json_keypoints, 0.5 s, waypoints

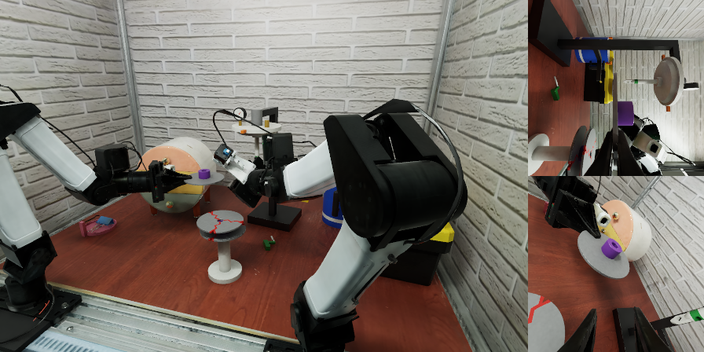R 281 -62 219, 59 77 -25, 71 -33 62, 36. L 307 92 202, 44 -90 -1, 1 0 100, 4. Camera -350 -300 462, 92 24 -32, 25 -97 0
{"right": {"points": [210.4, -154.2, 249.6, 260.9, -52.4, 202.0, 300.5, -71.1, 237.0]}, "left": {"points": [254.0, 199.9, 202.6, 307.3, 92.3, 213.7, 306.9, 92.3, 189.9]}}

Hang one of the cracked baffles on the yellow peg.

{"right": {"points": [214.2, -192.5, 229.6, 253.4, -82.7, 192.5, 279.6, -89.1, 232.4]}, "left": {"points": [254.0, 199.9, 202.3, 307.2, 92.3, 211.9, 307.0, 92.2, 191.9]}}
